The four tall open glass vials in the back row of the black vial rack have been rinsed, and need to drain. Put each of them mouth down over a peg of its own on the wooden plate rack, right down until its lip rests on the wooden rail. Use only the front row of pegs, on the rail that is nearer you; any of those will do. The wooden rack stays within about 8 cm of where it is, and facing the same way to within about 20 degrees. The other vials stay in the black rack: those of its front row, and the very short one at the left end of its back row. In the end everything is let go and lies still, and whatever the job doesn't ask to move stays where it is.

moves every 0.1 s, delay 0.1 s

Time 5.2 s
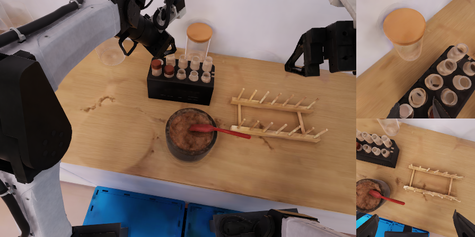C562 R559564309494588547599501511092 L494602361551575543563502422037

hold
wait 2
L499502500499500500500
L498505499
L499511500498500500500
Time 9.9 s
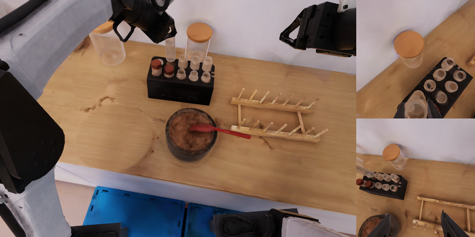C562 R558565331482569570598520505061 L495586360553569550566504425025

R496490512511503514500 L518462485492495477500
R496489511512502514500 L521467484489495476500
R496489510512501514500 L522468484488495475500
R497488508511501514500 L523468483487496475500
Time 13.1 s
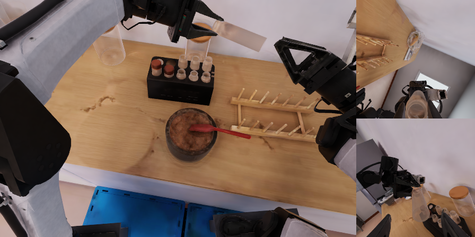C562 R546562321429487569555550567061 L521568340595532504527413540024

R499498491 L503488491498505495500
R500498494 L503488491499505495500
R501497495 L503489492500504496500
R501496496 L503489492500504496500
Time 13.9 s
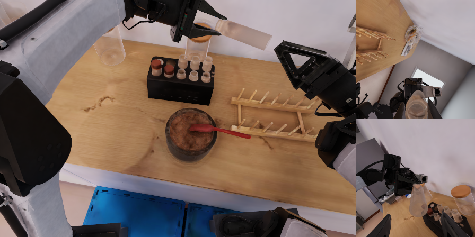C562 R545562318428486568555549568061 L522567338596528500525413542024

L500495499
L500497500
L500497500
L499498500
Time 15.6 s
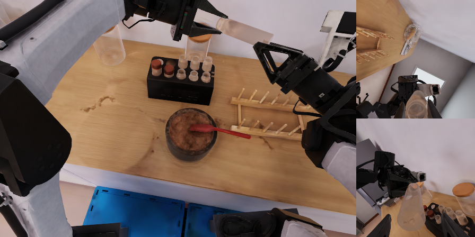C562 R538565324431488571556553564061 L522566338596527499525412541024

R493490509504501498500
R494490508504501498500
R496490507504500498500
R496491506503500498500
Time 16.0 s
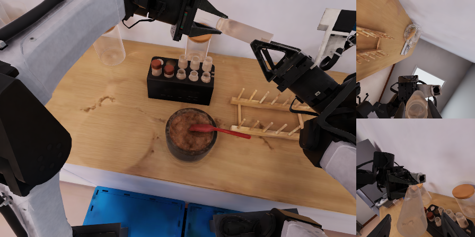C562 R537565325432487572557552563061 L522566338596527499525412541024

R496492506503500498500
R496492506503500498500
R496492505503500499500
R498495505
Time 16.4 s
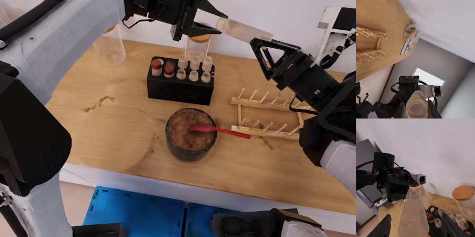C562 R536563325432487572558550565061 L522566338596527499525412541024

R499498504
R500499502
hold
hold
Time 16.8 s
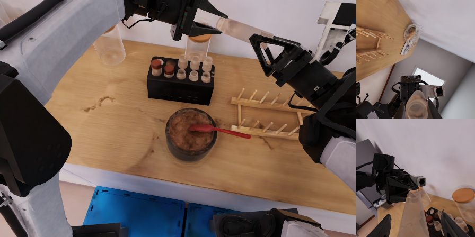C562 R536563326432486572558550564061 L522566338596527500525412541024

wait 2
R498499498500498499494
R497499497501497499494
R497499497501497499488
R497501497500497499488
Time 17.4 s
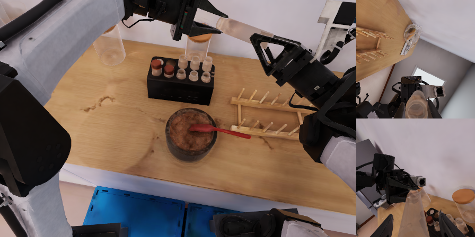C562 R536563326431486571558549565050 L522565338596527500525412541024

R498501497499498499488
R498501497500498499488
R498500497500498499488
R498500498500498500488
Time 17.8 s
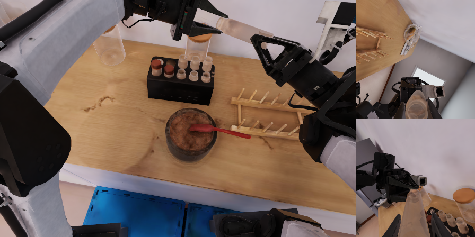C562 R536563326430487571557549566031 L522566338596528500525412541024

R499500498500499500488
R500500499500500500488
R500499499500500500494
R500499499500500500494
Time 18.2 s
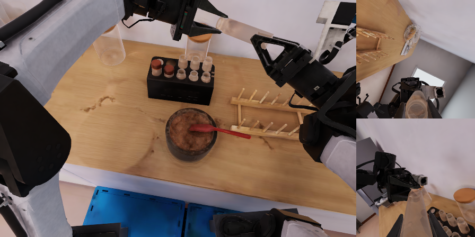C562 R536563326430487570557549566029 L522566338596528500525412541024

R500500499500500500494 L500500500500500500531
R500499499500500500504 L500500500500500500531
L500500500500500500517
hold
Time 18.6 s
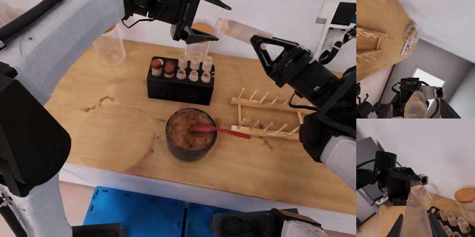C562 R535563326430487570557549566029 L522566338596528500525412541054

hold
hold
R503499499 L493498500
R505499497 L486496500
R508499495 L474492500503500500500
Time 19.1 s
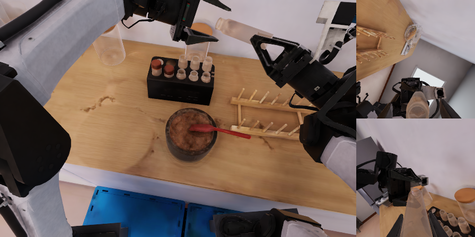C562 R535563325429487570557548567029 L521566337596529499526414543054

R511500492 L463487504506500499500
R516502500498504500500 L469490508515501500500
R519504508496507500500 L481495510523503502500
R527506517495513499500 L493504509526505504500
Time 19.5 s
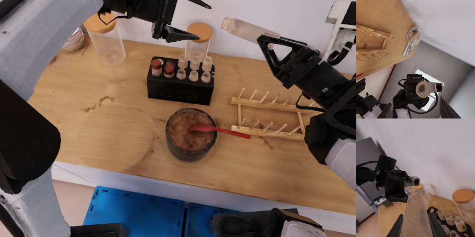C562 R539563325431489572558550564029 L510565339595530502527412539054

R536503523496519496500 L498511511528505506500
R532500521499517495500 L499513512522503506500
R536500520500519493500 L499519514521502507500
R541503521498520491500 L499522515522502508500
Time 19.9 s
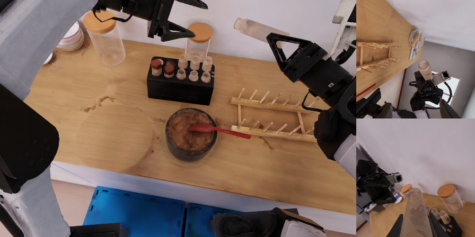C562 R547565330442496581568553551029 L510566340594533505532407517054

R535504517498517493500 L499521514518502507500
R537504515497518490500 L499526513518502509500
R542510515493520490500 L499530514520503510500
R535507512496516491500 L500529512515502509500
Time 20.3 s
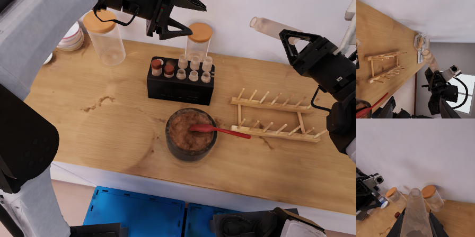C562 R557568334457507590578553533029 L509568343592538510538408496054

R537505510497516489500 L500530512517503510494
R541511508492517488500 L500532513519504511494
R547516505489519487500 L499535514522506513488
R549516502488519485500 L499536514523507514488
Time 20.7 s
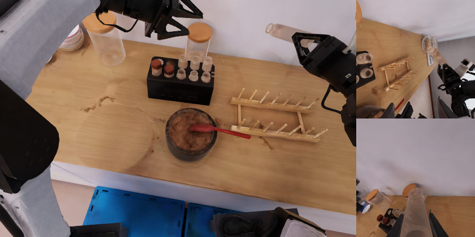C562 R567571336472519594586548516029 L507572345589543515545414477045

R549517497487518484500 L499538515523507515492
R548518494486517483500 L499541515523508515500
R546517489485515483500 L499543515522508516500
R544518486483513483500 L498544515522509517500
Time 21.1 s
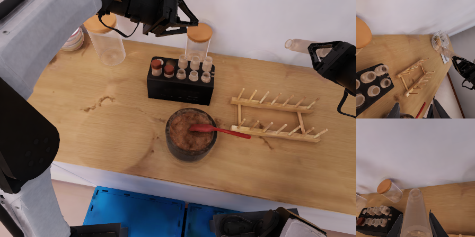C562 R580577332491539592593537493029 L506576348585548521552429453037

R541517482482512483500 L498544515521509517500
R539516479481510483500 L498545515521509518500
R537515474480509484500 L497547515520510518500
R536514472479508484500 L497548514519510519500
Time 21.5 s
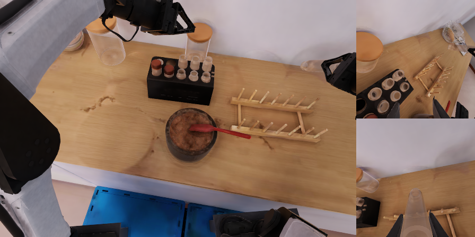C562 R589583324507558581595521476029 L505580351580554527556451433037

R532513468478506485500 L496547514519511519500
R530512466478505486500 L496548514518511519500
R527511464478503487500 L496548514518511520500
R523509466479502489500 L496547512516511519500
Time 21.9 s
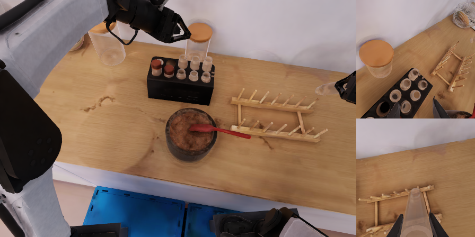C562 R596587312518575564595504468029 L503585354574560532554477419037

R519507474483501491500 L497543509511509516500
R517508480485500493500 L499544509508508514500
R515511482486500496500 L501546509506506512500
R514513484487500498500 L503548508504506511500
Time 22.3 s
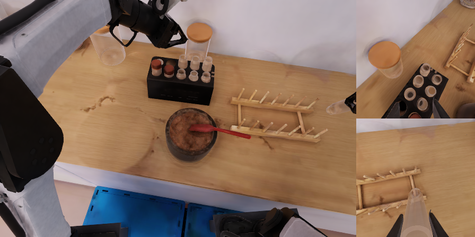C562 R599589304523584550595493469029 L501589356569563536549496413037

R511510490491500498500 L503544505500504509500
R510509496493500499500 L504541505499502507500
R508509498495500500500 L505539505498501505500
R508511499495500501500 L505540503496501504500
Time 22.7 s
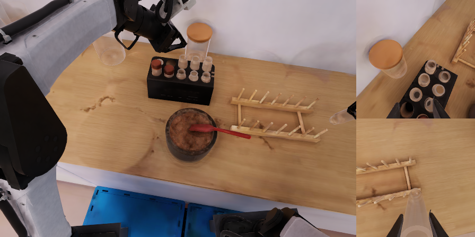C562 R600591302523587544595490470029 L502593357567564537546503411037

R507512499495501502500 L505541503495501504500
R506513500495501503500 L505541503495501504500
R506511500496501502500 L505540503495500504500
R506508500497501502500 L505538502495500503500
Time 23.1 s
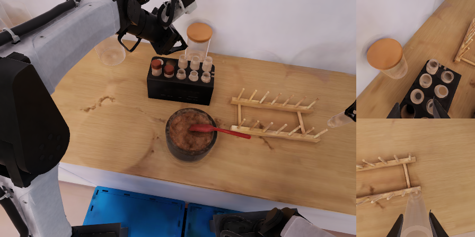C562 R601594302521589541595490471029 L502595358567565537546503411037

R506506500497501501500 L504536501495500503500
R506506500 L504535501495500503500
R505505500 L503534500495500503500
R504504499 L503533500495500503500
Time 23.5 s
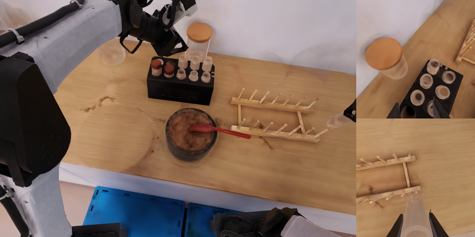C562 R601595302521589540595490471029 L503596358567564537546504411037

R504504500 L503532500494500503500
R504504500 L503530501495500503500
R504503500 L502526501495500503500
R503502499 L501516500497500502500
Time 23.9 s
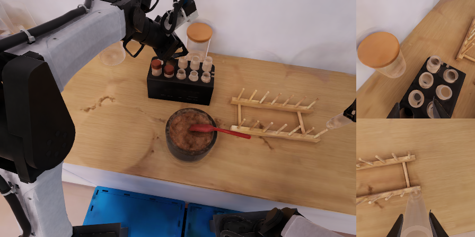C562 R602595302521590538595491471029 L504603358565567534545501411037

L500505500
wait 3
R500502499
R500503499499500501500
R500504498498500501500
R500505498497501501500
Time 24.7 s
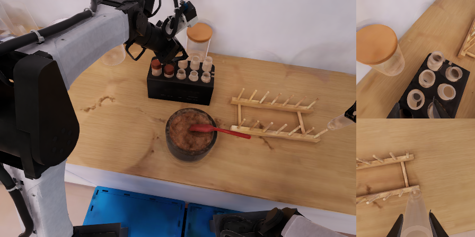C562 R602596301521590537595491470029 L503605358565568534545501411037

R500503498
hold
hold
hold
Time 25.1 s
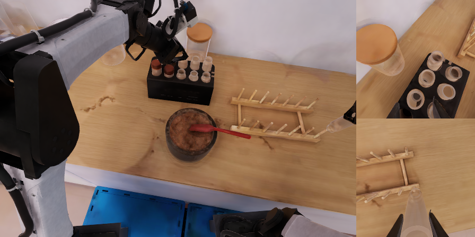C562 R603597301521591536595490470029 L503605358565568534545501411037

hold
R499502501 L500501500
R500505502499500501500 L501502500
R501511503498500503500 L502506501
R502517505496500505500 L502510502
R502521506496499505500 L503514502
R503521506496500505500 L504517502
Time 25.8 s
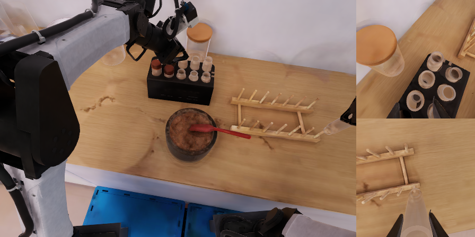C562 R603602301517594531595493471029 L504605358565568534545502411037

R503519506497500504500 L504519502
R502519505497500504500 L503518502
R502514505498500503500 L502514502
R501512504498500503500 L501511502
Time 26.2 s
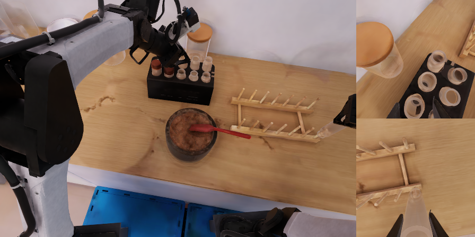C562 R604608302513596526596495471029 L505609359565568533544501410037

R501511504 L501509502
R501510504499500502500 L500509502
R501509504 L500510502
R501508503 L500509502
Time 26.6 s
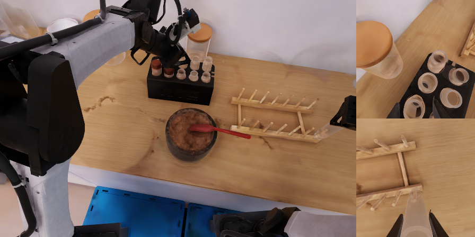C562 R605611303511597524596496471029 L506609359565568533544502410037

R501508503500500502500 L500509501
R500509503 L499508501
R500507503 L499507501
R499505502 L499506501
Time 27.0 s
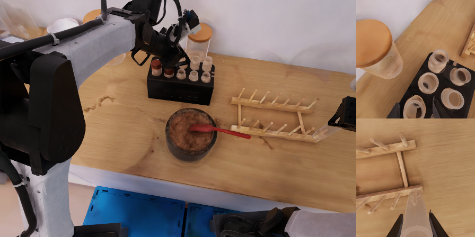C562 R605612303510597523596497471029 L506611359565568533544502410037

R499503501 L500503501
R499503501 L499502501
R499503501
R499503501
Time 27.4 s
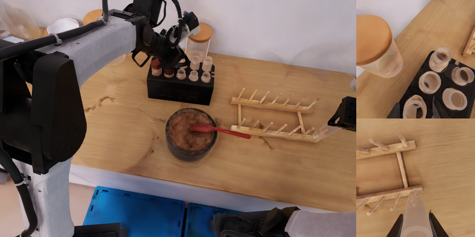C562 R605612303510597523596497471029 L506612359565568533545501411037

R498504501
R498504500
R498504499
R498504499
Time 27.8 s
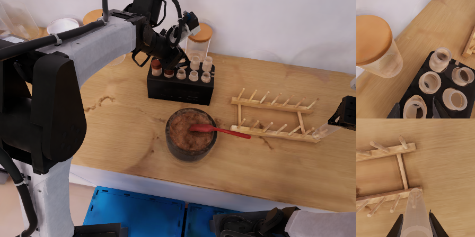C562 R605612304510596524596497471029 L506612359565568533545501411037

R498503498
R498503498
R499502498
hold
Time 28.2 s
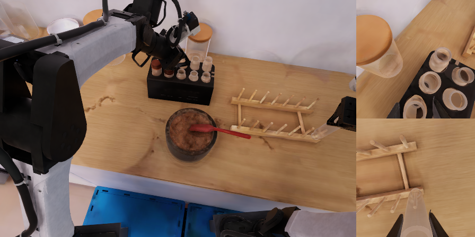C562 R605613304509597524596498471029 L506612359565568533545501411037

hold
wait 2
R499500500499500500531 L500500500500500500494
R500500500499500500531 L500500500500500500494
R500500500499500500517 L500500500500500500488
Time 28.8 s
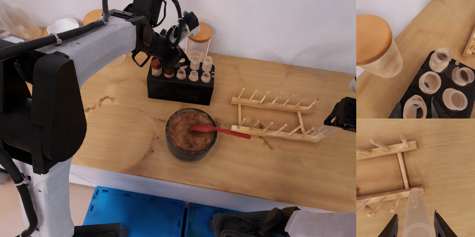C562 R605613304509597524596498471059 L506612359565568533545501411032

L500500500500500500488
L500500500500500500488
L500500500500500500488
L500500500500500500494
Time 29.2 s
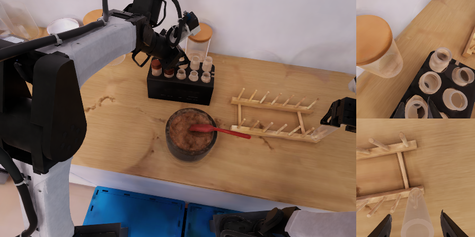C562 R605614304509597523596498471059 L506612359565568533545501411025

L500500500500500500494
R501498501 L500500500500500500494
R501498501 L500500500500500500504
R501492501 L501491502502500499500
R501486501 L502482505503500499500
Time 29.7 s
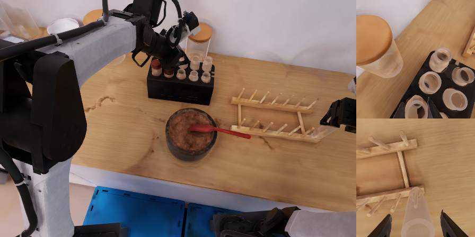C562 R604614303508597522596499471059 L506612359565568533545501411025

R503472504 L501469504504500499500
R504461506503500498500 L501456504505500498500
R505464513508502498500 L501445502507500497500
R505474519512503498500 L501436500509500497500
